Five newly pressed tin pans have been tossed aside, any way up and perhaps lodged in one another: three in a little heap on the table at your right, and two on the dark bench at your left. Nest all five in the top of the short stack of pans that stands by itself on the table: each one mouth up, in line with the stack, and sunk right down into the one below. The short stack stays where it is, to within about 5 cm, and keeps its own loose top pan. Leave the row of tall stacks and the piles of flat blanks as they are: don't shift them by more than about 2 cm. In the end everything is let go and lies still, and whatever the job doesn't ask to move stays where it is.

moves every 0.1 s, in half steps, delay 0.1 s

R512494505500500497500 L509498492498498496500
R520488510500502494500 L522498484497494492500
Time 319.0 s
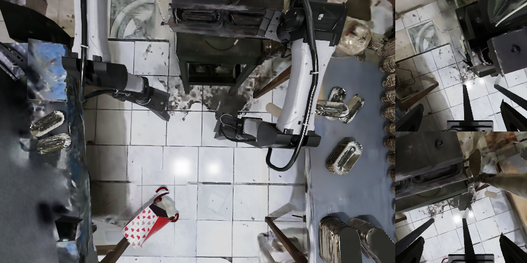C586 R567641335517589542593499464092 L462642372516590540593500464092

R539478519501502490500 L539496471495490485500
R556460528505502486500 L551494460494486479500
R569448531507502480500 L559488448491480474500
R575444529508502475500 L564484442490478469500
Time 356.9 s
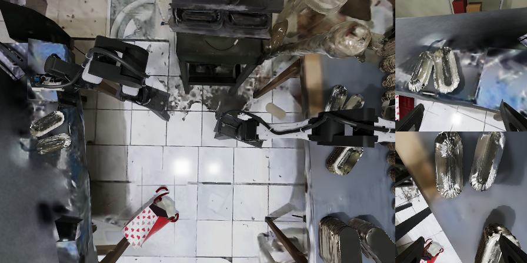C586 R659680274503597525590508458091 L364697294422549461462512592091

R512484577484492488500 L464512447511462521500
R512490577485492487500 L459502461508472518500
R510496576487492488500 L453492472505480515500
R506510572488492489500 L455482482502488515500
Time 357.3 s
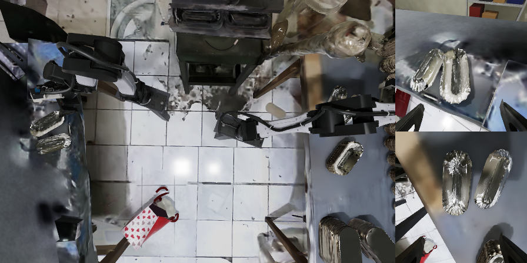C586 R660680286505598520593503463091 L359700289423545454450504587091

R504522562490494494500 L462482485501492511500
R501520541490496496500 L475488489500496506500
R503526524493498499500 L478488491
R504536514493500502500 L481488494
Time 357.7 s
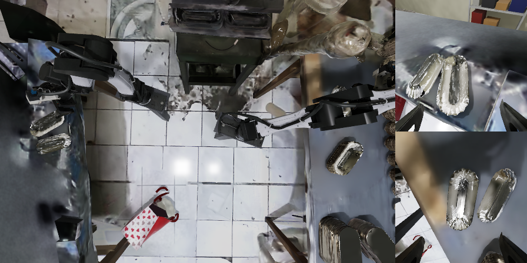C586 R660684295507598517594499467091 L357699288423542453448502586091

R504542511493500505500 L481488494
R504530511 L481488494
R505524510 L483488495
R505520507 L486492498
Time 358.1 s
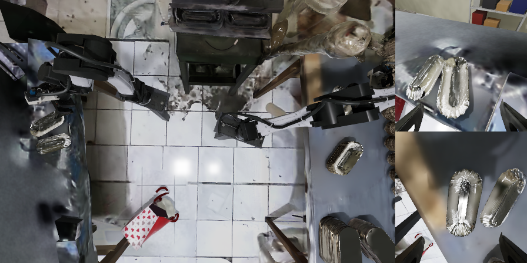C586 R660689296504599515594501467091 L355698287423541452448501585091

R502522507497500500500 L493498499
R502520507
R503516508
R502518507497498500500
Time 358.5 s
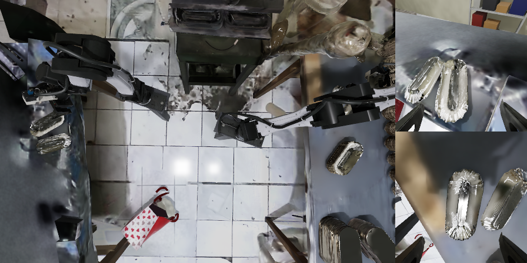C586 R660691296504599515594501466091 L355698287423541452448501585091

R502520507
R502518507
R502512507
R503506505
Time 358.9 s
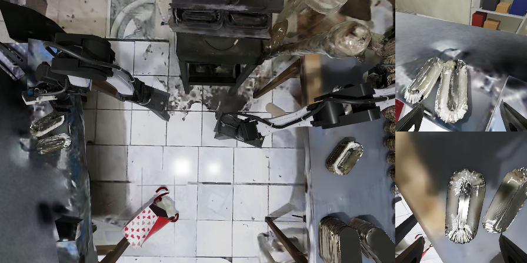C586 R660693296503599515594502466091 L354698287423541452448501585091

R505504507
R505504507
R505504507
R504502504
R503500503
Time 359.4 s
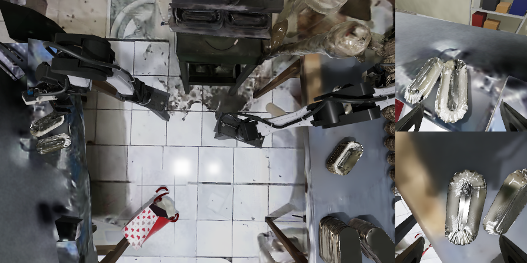C586 R660694297503599514594502467091 L354698287423541452448501585091

hold
hold
hold
R503506503503506500500 L502508491501500499500
R503512505506510500500 L505518483501500496500
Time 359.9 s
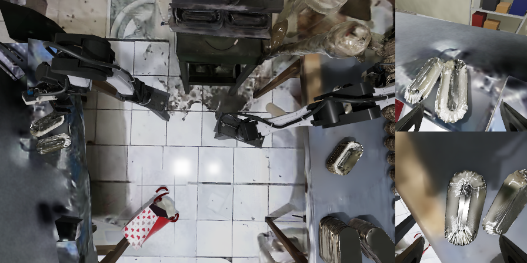C586 R661694297504599514594501467091 L354698287423541452447501585091

R501530508510518501500 L505538473505502491500
R495544509514522502500 L507556471505506488500
R492546512513518503500 L501566477505506488500
R491540510512514505500 L499574486503508487500
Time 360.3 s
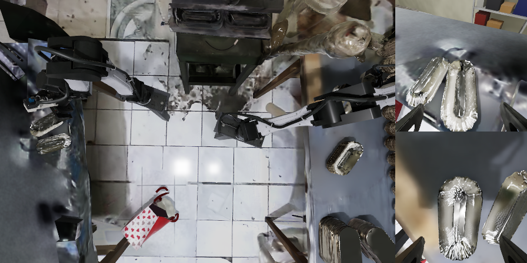C586 R662703298508598517591500458091 L353704280424543451446499584091

R496532510509508502500 L498570493502508489500
R494532510507504504500 L496558496501508490500
R492532509506502505500 L493544499501506493500
R491530510506502505500 L490534499501506496500
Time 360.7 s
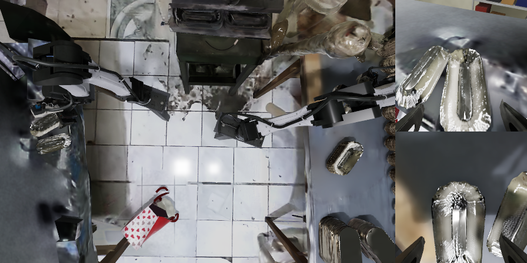C586 R663707299509598518590500456091 L352713278425546453447500585091

R492524509504500504500 L492524501
R491520508 L494522500
R492516503502500504500 L497516503
R493512502 L499514501
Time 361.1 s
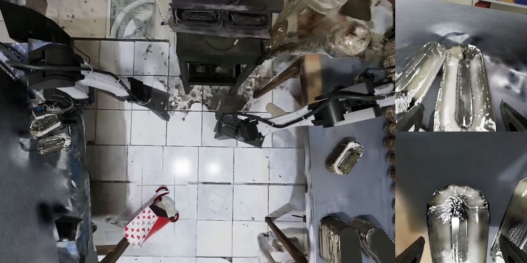C586 R663710299509598518590500455091 L351716278425547454448500585091

R493510502500500503460 L500510503500502497460
R493506502500500503460 L503508503500502497460
R493504502500500503460 L503504503499502499460
R494504500500500503460 L504506504500502497460
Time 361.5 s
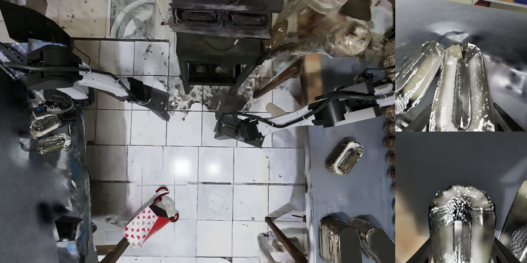C586 R663710299508598518589501455067 L350716278424546454448500585067

R494504500500500503460 L504506504498502496460
R494504500500500503460 L504506504498502496460
R494504500 L504506504
R494504500 L504506504
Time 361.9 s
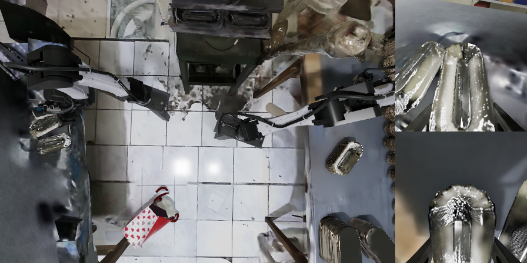C586 R663710299508598518589501455067 L350716278424546454448500585067

R494504500 L504506504
R494504500 L503504503
R496490499 L504490501
R496474499 L504474501
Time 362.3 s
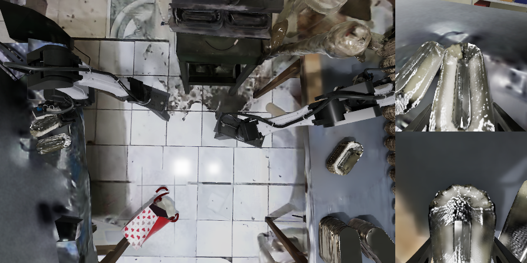C586 R663710299508598518589501455067 L350716278425547454448501585067

R499450501 L503450500
R507428501 L499432501
R524418506502500489490 L493424502501500508490
R535416509505500483490 L486424501499500513490
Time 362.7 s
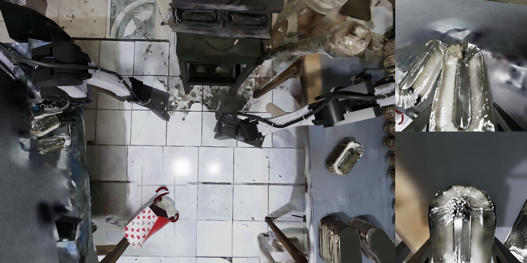C586 R659707298500599516589507455067 L353712278428552454448504585067

R530432508505500483490 L484442500499500513490
R529444507505500483490 L483456498499500513490
R526448507505500483490 L486466498501500511490
R526448507505500483490 L486470501499500510490
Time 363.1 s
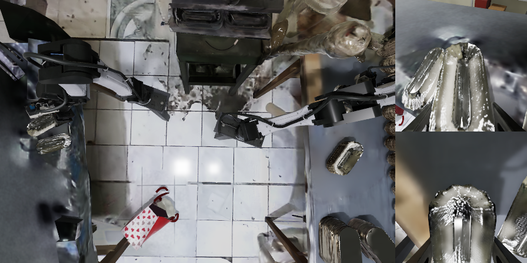C586 R659705299501599516589507455067 L353708278427551454448503586067

R524448506503500484490 L486470501499500510490
R524448506503500484490 L486470501499500510490
R522452506505500486490 L489474498499500510490
R516462503502500489490 L493482499500500506490
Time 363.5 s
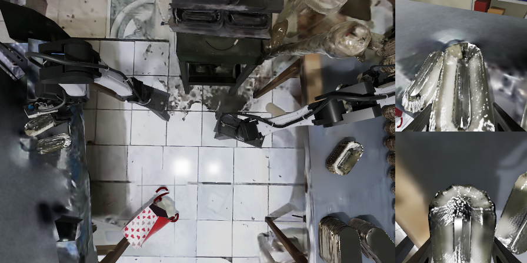C586 R661701299505598517589504455067 L351706278426548454448502586067

R507478501501500493490 L496492499
R503494500 L496494502
hold
R499504499
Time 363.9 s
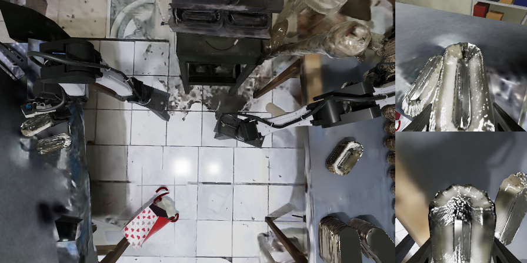C586 R663698300508598518589501455067 L351705278425547454448501586067

R499504499
R499504499
R499504499
R499504499
R499504499
R499504499
R499504499
R499504499
R497504500
R499504499
R497504500
R499504499
R499504499
R498500487500500503490 L502492510501504501490
R500496476499500504490 L506486521501508501490
R504488456500502506490 L511472539502514504490
R513478440500502503490 L516472557503520503490
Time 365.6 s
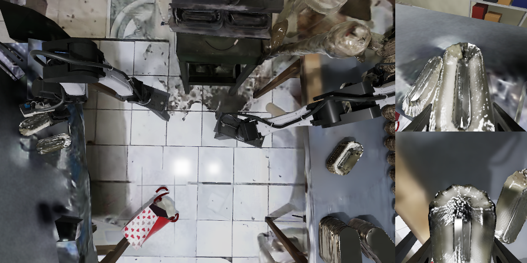C586 R660697297504599517589504455067 L350699281422545457451499587067

R522472424501504501490 L527472569504526501490
R522472421503504503490 L536478571506528500490
R519474421 L539478574506530502490
R519480421504502501490 L539478574506530502490
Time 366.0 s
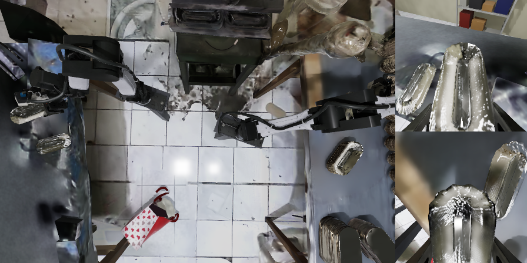C586 R662692285503599516587505451067 L353691290415542468463495593067

R515486423506502502490 L540480575504530501490
R517486424506502502490 L540480573506530502490
R514488424507502501490 L540480573504532504490
R515490423508502499490 L541482571504532504490
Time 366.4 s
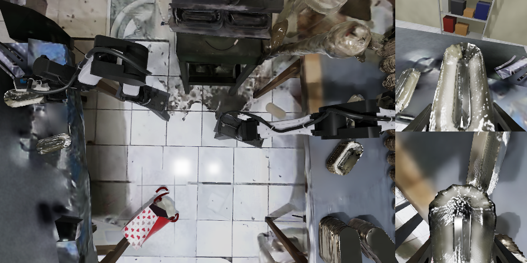C586 R662687272502599516585507448067 L358682302409537483478490597067

R514490421508504499490 L541484571504532504490
R515490423508504497490 L541484571503532505490
R515494423507504495490 L541486571503534505490
R514494421507504495490 L541488571503534505490
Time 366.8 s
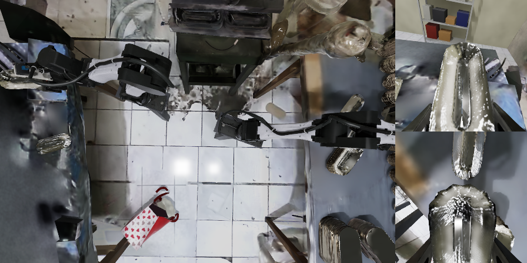C586 R663683259504598517582507444067 L363672313404529500495485599067

R512496420507504493490 L541490571503534505490
R513498418505506491490 L541490571502534507490
R512510420505506491490 L542492567502534507490
R513518428504504490490 L541496563500532506490
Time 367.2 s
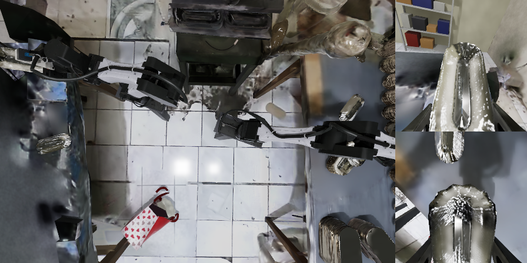C586 R663681245508598517579504439067 L369663324403519518514481597067

R511524448504502493490 L530510548499526501490
R508540473505500497490 L525518541497522500490
R501554490507498501490 L524522537496520499490
R496558496507498504490 L522522535496520499490
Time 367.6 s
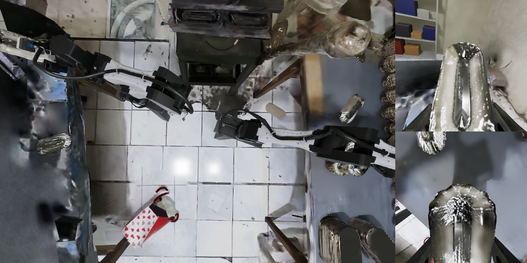C586 R665684239513598516578500438067 L373658331405512530527480594067

R494540495507498504490 L516524525497514497490
R497530495507500501490 L514528523496512496490
R500528494506500500490 L513528522496512496490
R497532495506500500490 L513528522496512496490
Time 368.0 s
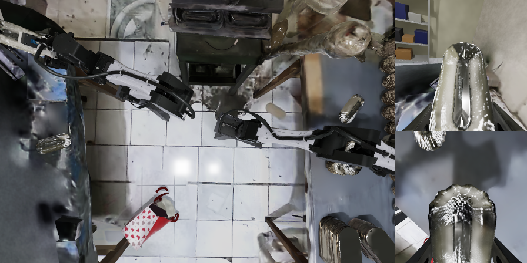C586 R665689239512598517579501438067 L376655333407508535533479592067

R497528495 L511528521496512496490
R496522496 L510530519494510495490
R497518495 L510530519494510495490
R497518495 L510528519496510496490
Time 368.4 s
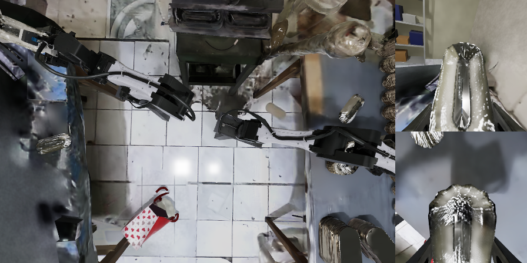C586 R665692239511598517579502438067 L377654335408506539537479591067

R497514495 L508528515496508496490
R497508495 L505532512494506495490
R498504493 L505534510494504495490
R498502493 L503534508493504493490
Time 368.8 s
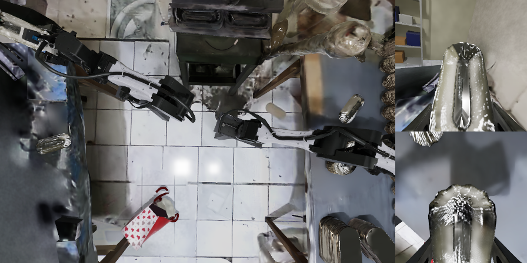C586 R664694240511598517579502438067 L378653336409505541539479590067

R500502494 L502534507493504493490
R500502494 L500536506493502493490
R498502496 L500534506495502493490
L499524504497502495490
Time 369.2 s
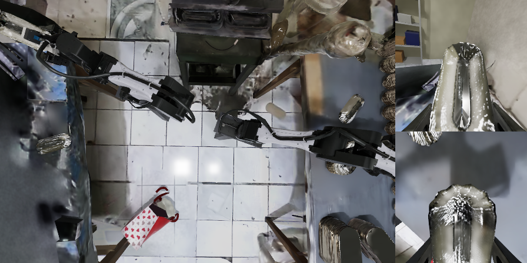C586 R664694239512598518578502438067 L378656337409508542540480590067

L499512501
hold
hold
hold
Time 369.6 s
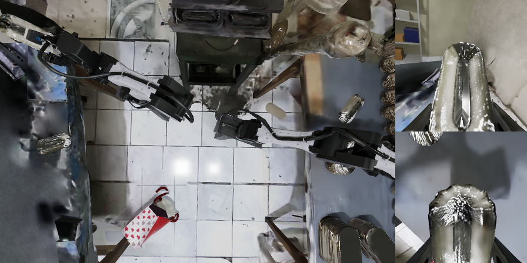C586 R664695239512597519579503438067 L378657337410509542540480590067

hold
R500498500500500500520 L506490508500504503490
R500498500500500500520 L512482516503510505490
R500486500500500500523 L526468531505518512490
R500472500500500500507 L537454543507524517490
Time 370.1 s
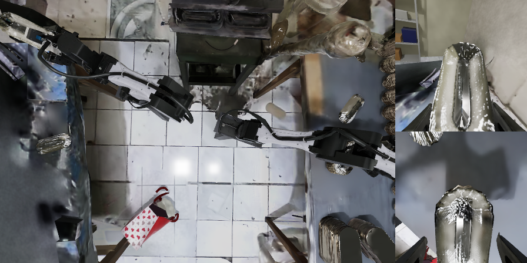C586 R664694239511597520579504438090 L380655341412506547546480587067

R504450498 L547448550508530518490
R512426495 L554444551510532519490
R508418499498506496500 L558440549511534521490
R496424507501512499500 L561438549510534522490
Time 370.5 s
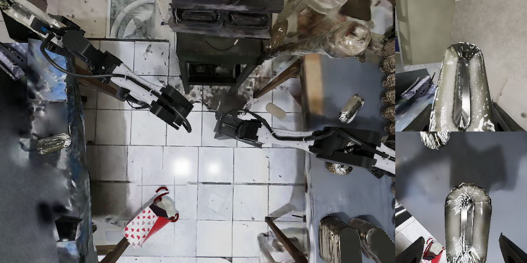C586 R662683239510597520578504438091 L388648349422495562562481576067

R480438520506524505500 L564440546510534522490
R468442530508534509500 L568438544510536522490
R458442538506542508500 L569436540511536523490
R453446541505544510500 L573436538511536523490
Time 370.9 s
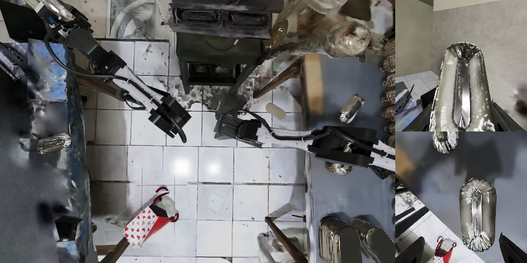C586 R657676242509597521570509429091 L397641356434485574576485564067

R442462553508544515500 L577436534511536523490
R440478559508544521500 L580436531511536523490
R436490561508544521500 L581434523513536525490
R437490559507546519500 L583434520516536525490
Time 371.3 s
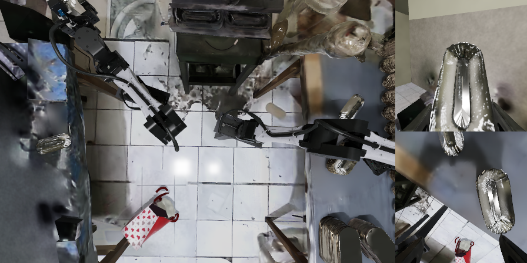C586 R647670249507597523553516417091 L409635362453476585588491546067

R436488558505546518500 L587434516516536525490
R437488556504546517500 L590438513513536525490
R438492555504546517500 L590440507513536525490
R440494553505546515500 L589438502516536525490
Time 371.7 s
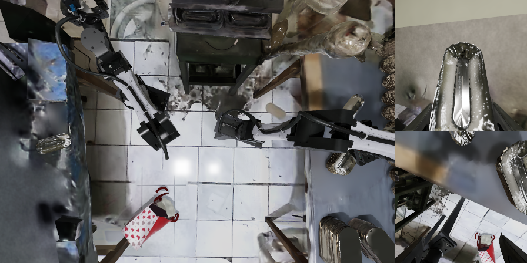C586 R633666259504597523530521407091 L424628366477466591597500524067

R441494552504546514500 L592438496517536526490
R441494552504546514500 L594440493517536526490
R441496552505546512500 L596444488517536526490
R439498550505546512500 L594446484517536526490
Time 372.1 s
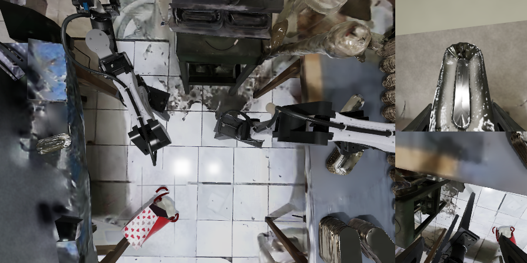C586 R622664267505597524510524403091 L439623368501459591599510503067

R439502550505548512500 L594448479519536524490
R441504552507548514500 L595452474519536524490
R441508552511548515500 L593458470517536523490
R441510552512548516500 L591462466517536523490
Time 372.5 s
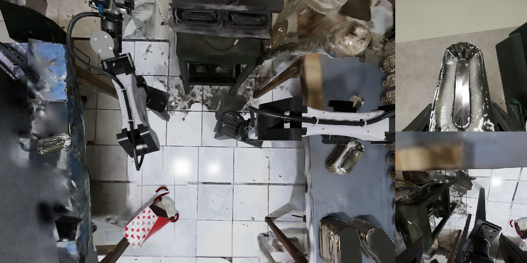C586 R612664274506596526491526404091 L453621366523456587597520485067

R441516552515548519500 L590466462519536524490
R441518552516548522500 L591470460519536524490
R442526550517548526500 L587482459517534523490
R442530550516548527500 L584490459514534523490
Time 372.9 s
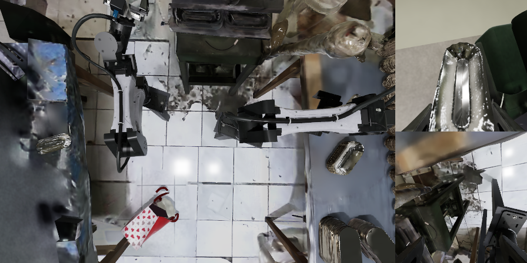C586 R601666281506595532470532410091 L468620362546455576588532465067

R456540544513542530500 L580498461513532522490
R467546537510536531500 L578508460510532522490
R483548528505524528500 L576518463506530521490
R491542522500516524500 L568522469503528521490
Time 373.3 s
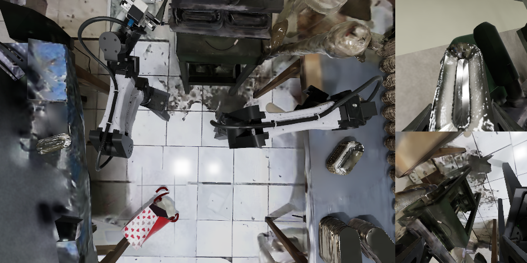C586 R595672287501593538451533419091 L482623356566459563575543450067

R499530513498510517500 L547514477505518515490
R501526508497506516500 L537514482502514513490
R500522506497504513500 L535518488499512513490
R500520506497502513500 L532516491498512511490
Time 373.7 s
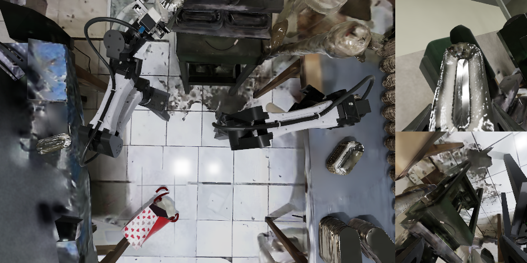C586 R594675289498592538447531421091 L490626352576464554565550442067

R500518506496500510500 L521508494499508507490
R500516506496500510500 L518506495500506506490
R500512503496500507500 L517504493499506504490
R500512503496500507500 L517506493498506506490
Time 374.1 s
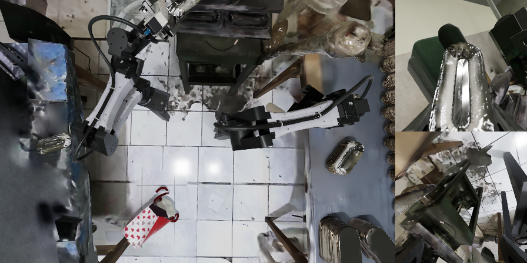C586 R594676289497592538446531421091 L494628350580467550559552439067

R500510503496500507500 L514506496498506506490
R500510503496500507500 L511500496
R500508500498500506500 L511498496499504501490
R501506499 L512498495497504503490
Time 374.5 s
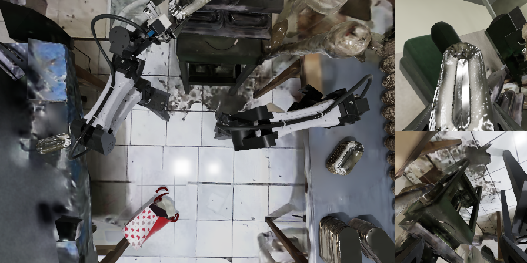C586 R594677290495593538446529421091 L496630349583470548556553437067

L510498498
L506492500
L501486501
L499486501
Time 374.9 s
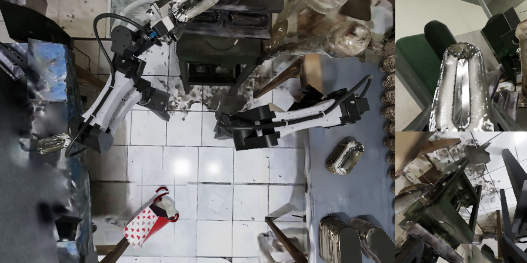C586 R594677290494593537445528421091 L497631349584472546553554435067

L497486503
L497484503
L496482502
L496482502
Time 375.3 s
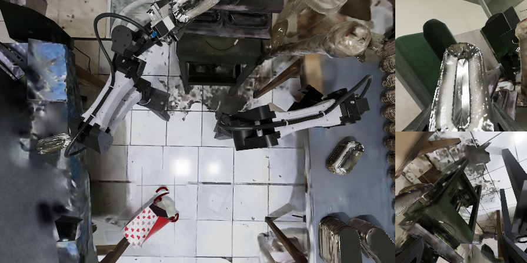C586 R594678290494593537445528421091 L498631349584473547554553434067

L497486500
L499494501
L500498500
hold
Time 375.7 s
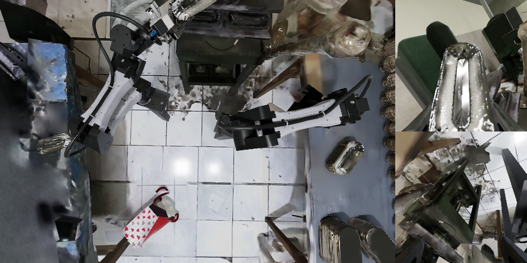C586 R594678290494593537445528421091 L497630349583472547555553435067

L511504494500506503490
L522510490499510507490
L540522482497518513490
L552530477495522517490
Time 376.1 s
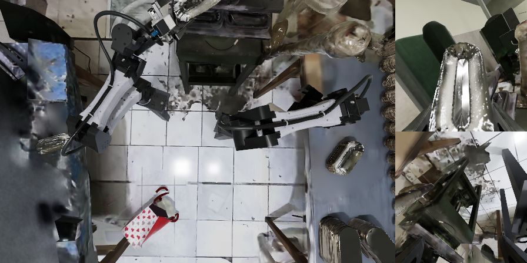C586 R594678290494593537445528421091 L502632347587477542548553430067

L562532472496526520490
L565532469496526523490
L566532468497526524490
L567528466497526524490
